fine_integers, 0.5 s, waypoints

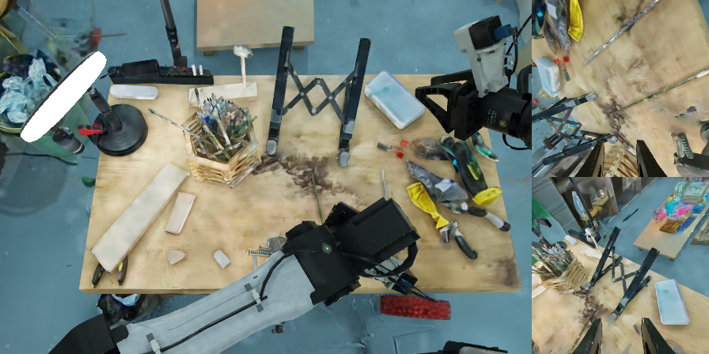R 404 -250 255, 67 55 -50, 53 -82 -19, 36. L 234 -115 132, 45 -26 -86, -67 54 -51, 30. Camera 65 22 816, 37 -3 -93, -8 -100 0
40434,-25009,25489,-23344,-5495,-12379,3585,23400,-11487,13237,-12215,24858,-6353,2994

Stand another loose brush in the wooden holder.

40436,-25006,25486,-23350,-5477,-12394,3610,19552,-12940,8834,-4825,27533,-1146,3024
